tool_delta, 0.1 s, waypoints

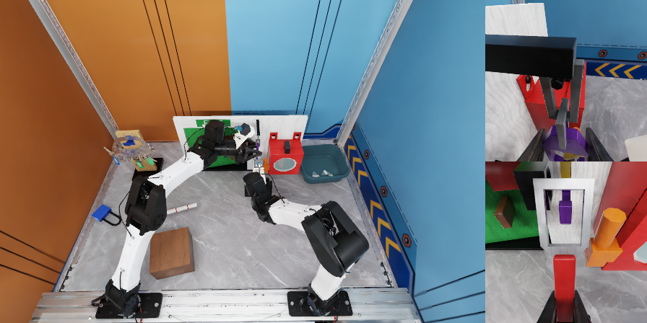R 48 761 544, -1 46 89, 100 1 0, 15. L 50 655 604, 96 24 17, 17 1 -99, 41. Camera 888, -1 77 64, 100 1 0

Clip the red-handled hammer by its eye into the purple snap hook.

R505501506500501500485 L500500500500500500489
